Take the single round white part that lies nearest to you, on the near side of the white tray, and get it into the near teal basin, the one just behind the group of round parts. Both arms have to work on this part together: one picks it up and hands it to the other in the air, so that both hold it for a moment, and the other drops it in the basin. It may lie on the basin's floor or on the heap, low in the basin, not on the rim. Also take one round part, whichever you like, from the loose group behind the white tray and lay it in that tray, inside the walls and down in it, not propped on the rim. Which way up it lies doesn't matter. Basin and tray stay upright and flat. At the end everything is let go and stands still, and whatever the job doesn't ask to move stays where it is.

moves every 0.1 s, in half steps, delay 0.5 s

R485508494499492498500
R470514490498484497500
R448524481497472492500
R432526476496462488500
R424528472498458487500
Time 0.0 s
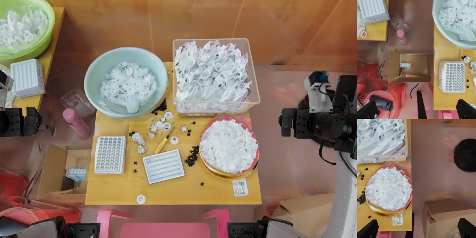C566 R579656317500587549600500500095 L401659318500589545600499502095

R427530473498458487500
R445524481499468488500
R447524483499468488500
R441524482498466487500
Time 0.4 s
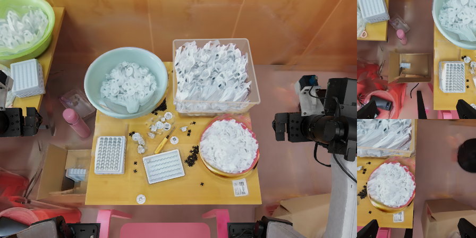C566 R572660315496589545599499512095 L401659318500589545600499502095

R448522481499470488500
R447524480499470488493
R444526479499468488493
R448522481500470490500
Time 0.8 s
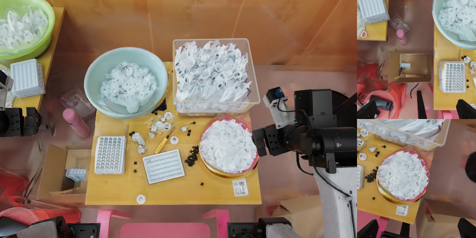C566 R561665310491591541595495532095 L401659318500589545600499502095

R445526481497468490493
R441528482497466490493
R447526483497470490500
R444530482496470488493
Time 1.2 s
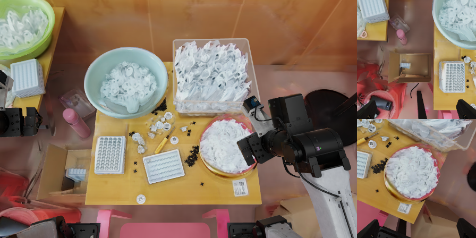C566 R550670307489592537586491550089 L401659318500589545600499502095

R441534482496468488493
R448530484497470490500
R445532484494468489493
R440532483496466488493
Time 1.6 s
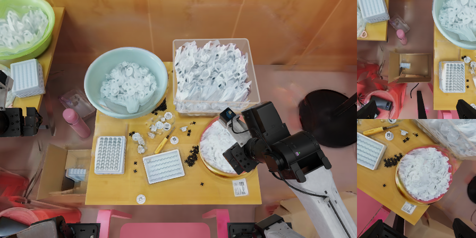C566 R540674303486594532575489566083 L401659318500589545600499502095

R445530484497470490500
R441532482497468490493
R440534480496466488493
R447530483496468488500
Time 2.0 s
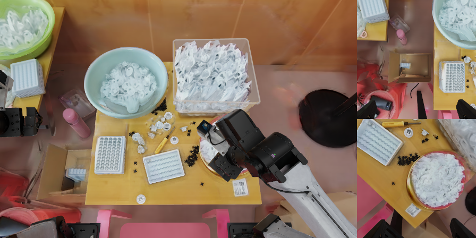C566 R531678300485595527562487577073 L401659318500589545600499502095

R443532481494466489493
R437530480496464491494
R444522482497468492500
R437524483497464492493
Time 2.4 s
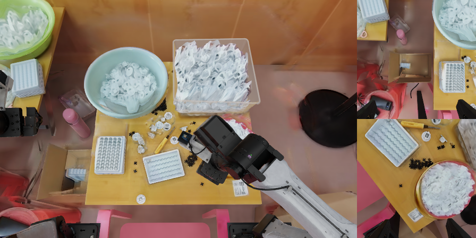C566 R521683296486596522546487588064 L401659318500589545600499502095

R431522482497462492493
R438518484496466495500
R435526481495464494493
R436530478495462494493
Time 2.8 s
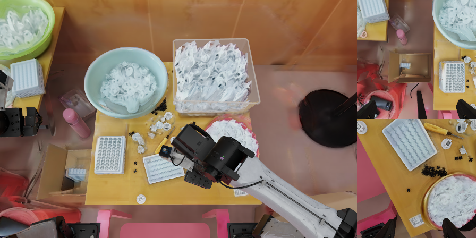C566 R512690292489598515529488595058 L401659318500589545600499502095

R441524479495464494500
R437532477492462493493
R436534476492460493493
R443530478494464495500
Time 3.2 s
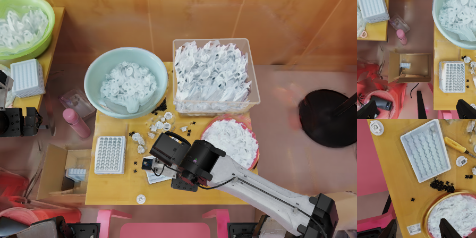C566 R503695290492599512512489599049 L401659318500589545600499502095

R442538474492462493494
R439540473491458492494
R446534475491464492500
R447544473490462490500
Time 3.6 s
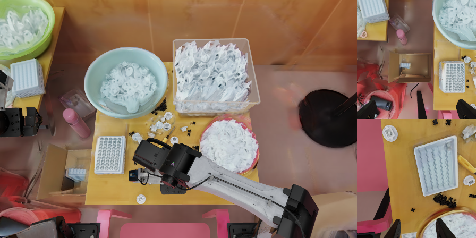C566 R494701288495599508493491599040 L401659318500589545600499502095

R452544473490462490500
R456540475490464490500
R463540475491476494500
R470534477492486496500
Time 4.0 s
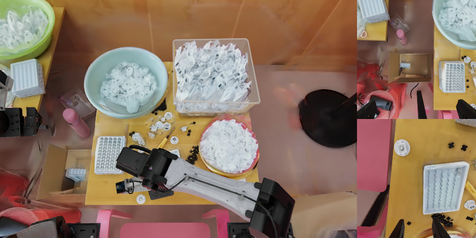C566 R484708285497600505475494597034 L401659318500589545600499502095

R474528479493492498500
R475524481494494499500
R482518483494496499500
R485516484
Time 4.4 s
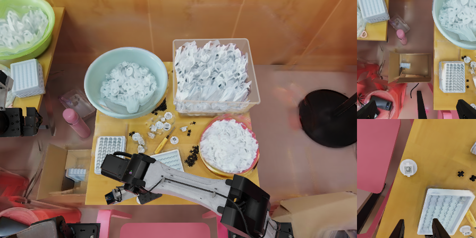C566 R477715283501600503460498592034 L401659318500589545600499502095

R486516485
R486518485495498496500
R485520484495498496500
R485518484
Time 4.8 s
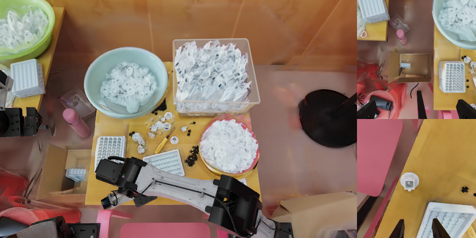C566 R474719282501600502457498590034 L401659318500589545600499502095

R491514484
R495508486
R497506490
R499504488
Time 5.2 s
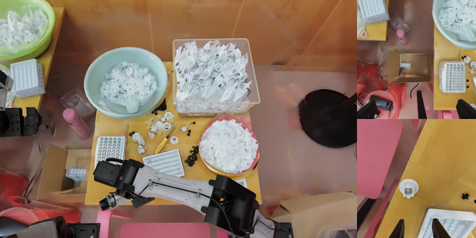C566 R472721281500600502457498590034 L401659318500589545600499502095

R499504488
R499504488495502496500
R502504489
R506504491
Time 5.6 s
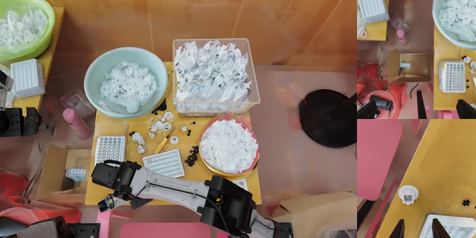C566 R471722281500600502456498590034 L401659318500589545600499502095

R507502492
R505500496
hold
hold
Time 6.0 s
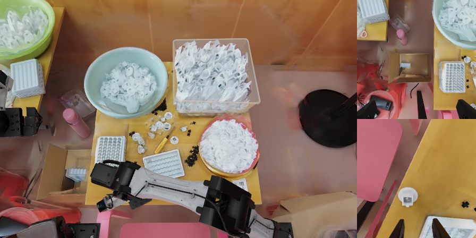C566 R470722280500600501456499590034 L401659318500589545600499502095

hold
hold
R496516495
R496530488
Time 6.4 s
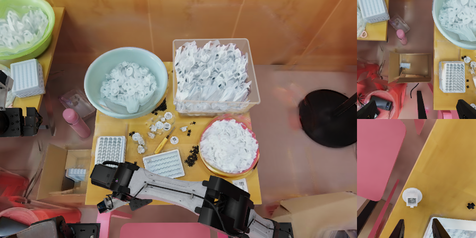C566 R471723279502600500457501590034 L401659318500589545600499502095

R495542486
R499550486
R501546492
R500538497
R500524500
R503516500
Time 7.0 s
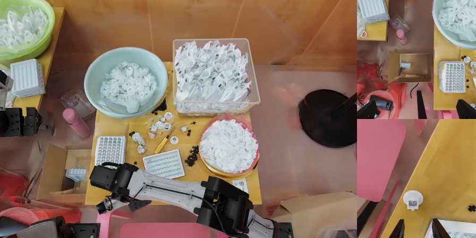C566 R470724278501600500456501590034 L401659318500589545600499502095

R504514499
R506512498
R507512500
R509512498
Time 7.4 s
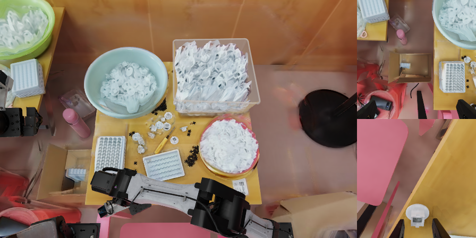C566 R469729277502600500456501590034 L401659318500589545600499502095

R507510500500500500494
R503506500500500500494
R498500501501500502488
R497496502501500502488
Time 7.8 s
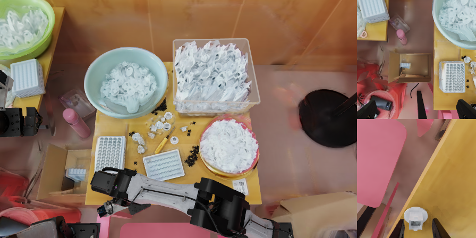C566 R469730277501600500457500590034 L401659318500589545600499502095

R498498501501500502488 L509504498498500494500
R500498500500500500490 L519508498497498490500
R500498500500500500492 L535514496493498480500
R500498500500500500492 L546520495489496473500
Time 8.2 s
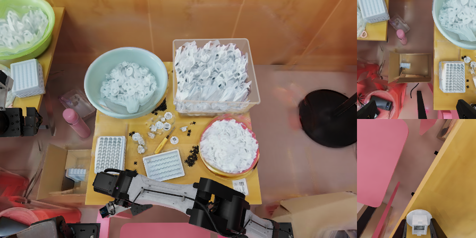C566 R470732277502600500457501590025 L401659318500589545600499502095

R500480500500500500495 L560528492486494465494
R500460500500500500495 L564532489484494459494
R500446500498508511504 L569532488483492458493
R494434502499516521500 L570530487485492456500
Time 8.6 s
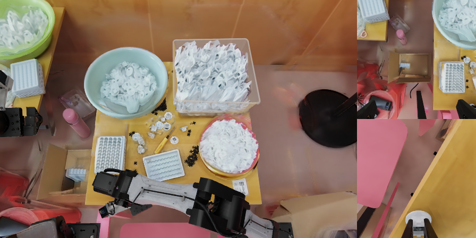C566 R470732277501600500457501590014 L402659318501589545600497503095

R494422502495526534500 L573528487485492456494
R490418503494532542500 L572526488485492456500
R486420505494536545500 L572520493487492457495
R482424509493540548500 L571516494489492456500
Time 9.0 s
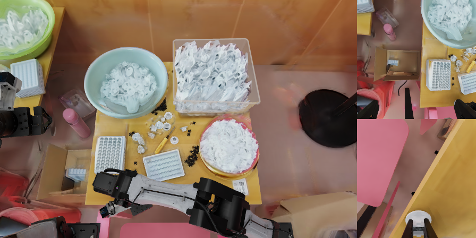C566 R471731276503600499457502590014 L409663317514590540598482506088

R480426513495540549500 L571516494491492454495
R479424516493540550500 L571512494492492456500
R480422523494540552500 L572508493492492456495
R480420530493540553500 L574506494493492455500
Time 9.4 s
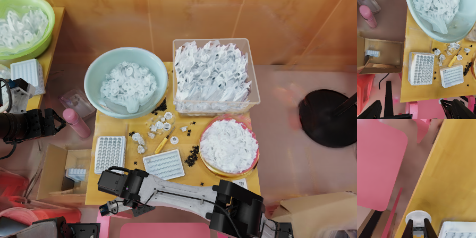C566 R472721275488599498468498595014 L419668316530590533593465511082

R485424536494540552500 L574506494492492456495
R486426541495538554500 L574506494492492456500
R491432547495538554500 L572504496492492456495
R491434552497538555500 L569504495493492455500
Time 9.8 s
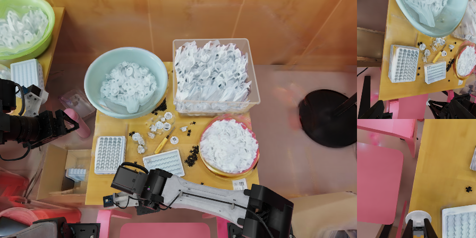C566 R473712275469595500487496599014 L428673315545585528585450518076

R492436559497538555500 L568502496492492453495
R492438562498538557500 L570500497492492453500
R493440563499538558500 L570498500493492455495
R496440564499538558500 L570498500493492455500
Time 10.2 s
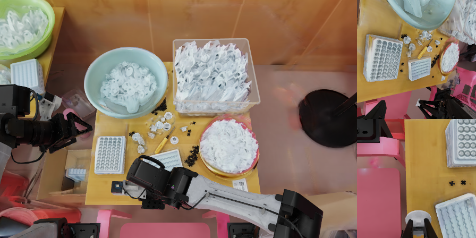C566 R475705280451587505508499600014 L438677314559577525573437524071

R495438566500536560500 L568496501493492455495
R495432569502536562500 L567494502492492453500
R498432570503536560500 L567492502492494453495
R499428571504538562500 L565490503495494454500
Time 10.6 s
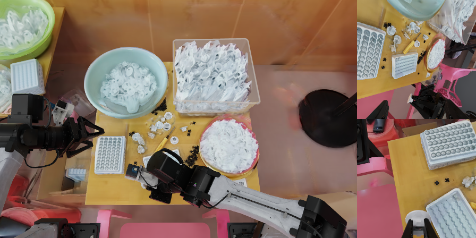C566 R478703287437576513527506596014 L447681313571567523559426532066

R500426570506538561500 L566490505495494454495
R502424569508536560500 L564486504496494455500
R498426557510528550500 L548476507499496463500
R501424554509526546500 L540470510503496468500
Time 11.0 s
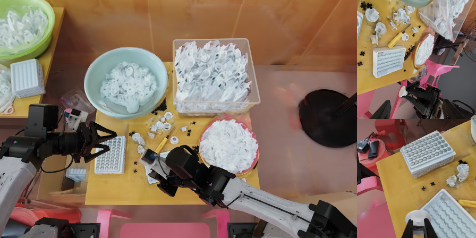C566 R482702295426563524543517589014 L456685312581554523543419539060

R501428552510524543500 L534468509505496471500
R506438548509524538500 L534478502502498473500
R508446544510522533500 L529482498502500476500
R504452535509518526500 L520480503502500483500
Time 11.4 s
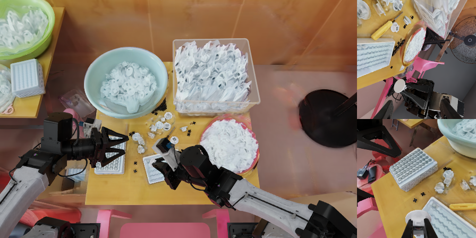C566 R484700302420549535553529580014 L465690310588541522527416547056

R505456536511516524500 L517484502504500485500
R507460535510518523500 L518490501502500486500
R511466537508518524500 L520498497499500486500
R511464537508520524500 L520500497499500486500
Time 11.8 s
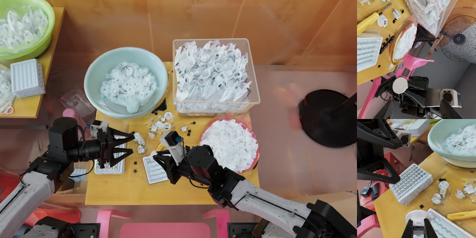C566 R484696306418539542556536575014 L469689311592532525517414548056

R508462534510516520500 L513494500502500489500
R506462528510512517500 L508490504504498492500
R505462524511510514500 L504488505505498494500
R506468521508510511500 L504492502
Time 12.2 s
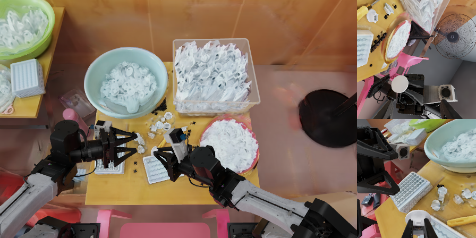C566 R485695308418534546557540572014 L472688311593526525512413549056

R505472519510508510500
R505472519509508508500
R505474516509506508500
R503482510506504505500
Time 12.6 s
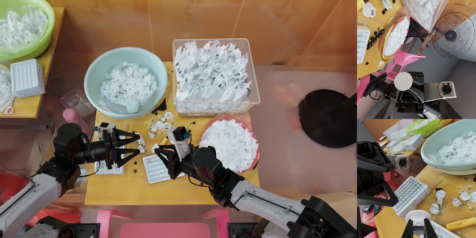C566 R485694310418530549558543570014 L473688311594523525508413549056

R501486504505502504500
R498494501
R500498500
hold
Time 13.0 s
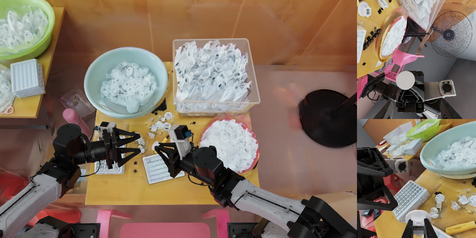C566 R486692312419527552558543569014 L474687311594521525507413548056

hold
hold
L518508504498500501495
L535512506498500501495
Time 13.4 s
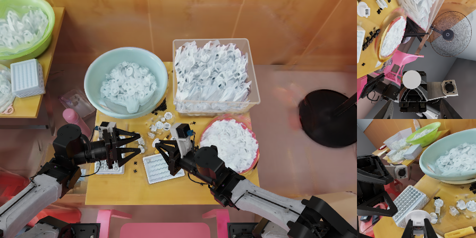C566 R486690313419524554558542569014 L474687311594521526506412548056

L539512508500500500494
L534502515504498499493
L527492519506496498494
L526490521508496497500
L523486520508496497500
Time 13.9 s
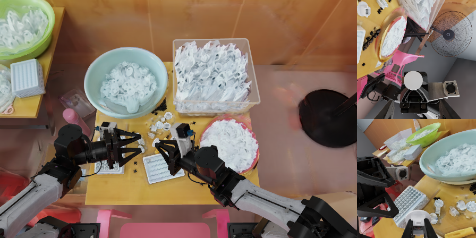C566 R486690313419524554558542569014 L476689311595522524508413549052

L520480520508496497500
L520476520509496496500
L520476520508498494500
L522480519506498495500
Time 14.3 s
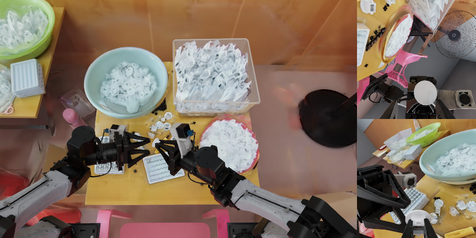C566 R486690313419524554558542569014 L481693311594524523510415551045

L519478515506500495500
L514474512509500496500
L512472509509502496500
L512472509508502494495
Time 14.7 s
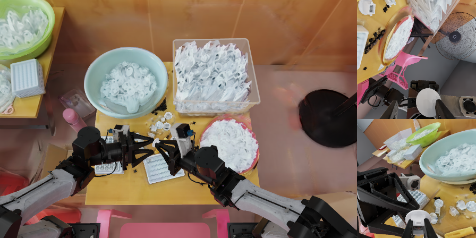C566 R486690313419524554558542569014 L484694312594524525509414551045

L510472507508502494495
L510472507508504494492
L509476506506504495492
L508478504506504495492
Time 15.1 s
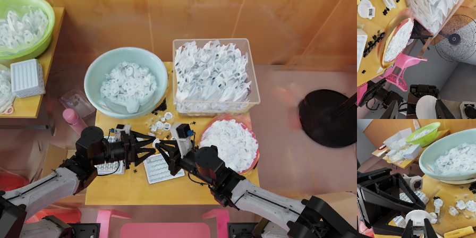C566 R486690313419524554559542569014 L485695313593525526508415551045

L506484498505504496492
L505488496503504498492
L504490495503504498492
L502492493502504499492
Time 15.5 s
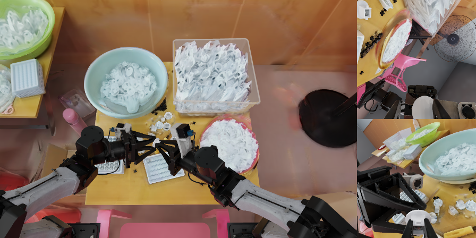C566 R486690313420524554559542569014 L485694314593524526507414550035

L504494492502504499492
L504496492502504499492
R499504498 L502496493502504499492
R499506498 L502496493502504499492
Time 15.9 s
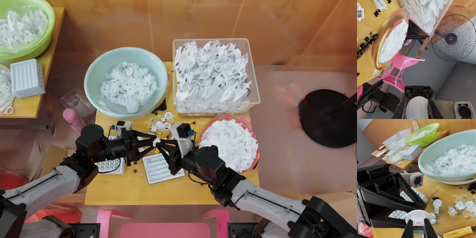C566 R486690313420524554559542569014 L486692315594523527507413549025

R499508498 L502496493502504499493
R498510497 L502494493502504499495
R498510497 L502494493502504499495
R499512496 L502492496503504498495
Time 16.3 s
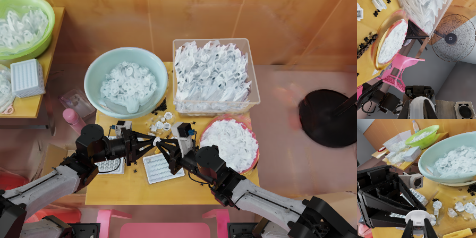C566 R487689314420523555559542569014 L486692315594523527507413549015

R499512496495498496500 L502492496503504498495
R496516495495498496500 L502490496
R496516495495498496500 L502490496
R496516495495498496500 L503490498
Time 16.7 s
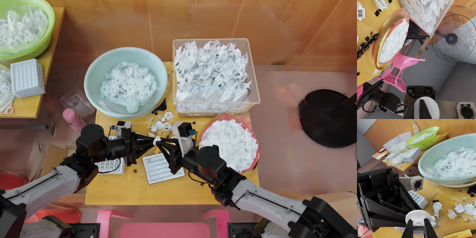C566 R487689314420522556559542569014 L486693315594523527507414550005

R496516495495498496500 L503490498503502498506
R496516495495498496500 L503490498
R496516495495498496500 L503490498
R496516495495498496500 L502490496
R496516495495498496500 L503492498
R496516495495498496500 L503492498
R496516495495498496500 L503492498
R496516495495498496500 L503490498
R496516495495498496500 L503490498
R496516495495498496500 L503492498
R496516495495498496500 L491490494
R496516495495498496500 L480488493
R498516494494498495500 L478490491
R499522496492500493500 L473492491502502499525
R503532498490502490500 L471500492500500500525
R503534500490502490500 L470506493497498502516
R503528500492502493500 L469518496494496505500
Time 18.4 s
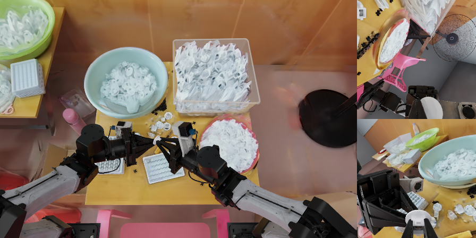C566 R486687314419520555558542570014 L485692314594523526507413549000

R503518500494502495500 L471524505490492507500
R500492500 L468536514487486510523
R497472502507500510500 L464548522482480513523
R495466504508500511500 L459550526481478515513
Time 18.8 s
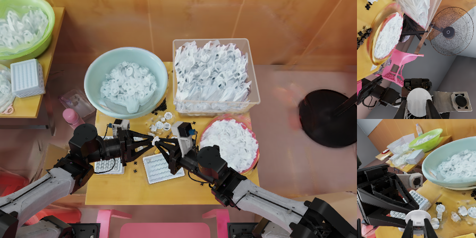C566 R486688313419521554558542570014 L483687312596518522506411545024

R495466504508500511500 L462554526479476516500
R497470502507500510500 L465562527476476515500
R498476501506500508500 L471566527475476517500
R498484501504500505500 L472568529475476517500
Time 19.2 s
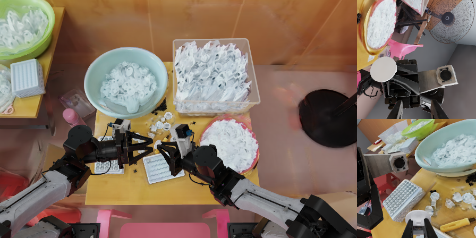C566 R487695313421531553561542567014 L483682308598513516506408539046

R499494498 L472568529475476517500
L472568529475476517500
L475564527478476517500
L481554522482480513500
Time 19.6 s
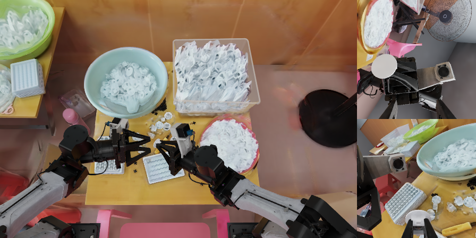C566 R486691313420526554559543568014 L482680308598512516505408538047

L489538518487486510500
L494524515492490506500
L497510510498494504500
L498500504
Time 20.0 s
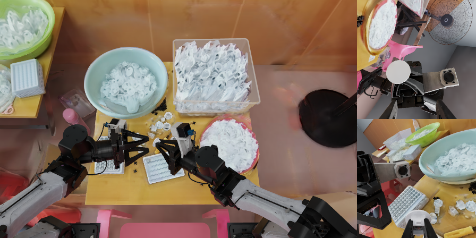C566 R486690313419524554559543569014 L480684309597516519506410543047

L501496502
L502494499
L502492499
L502492499
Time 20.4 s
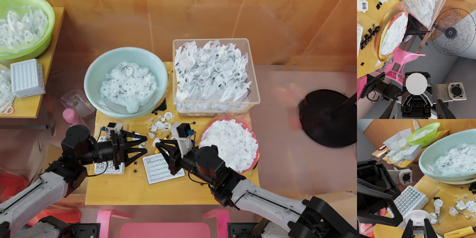C566 R486690313419524554559543569014 L478689311595522524508413549047

L502492499
L502492499
L502494499
L502494499
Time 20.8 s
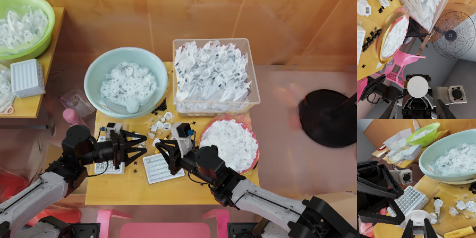C566 R486690313419524554559543569014 L478690312594522525508413549047

L502494499
L502494499
L502494499
L502494499
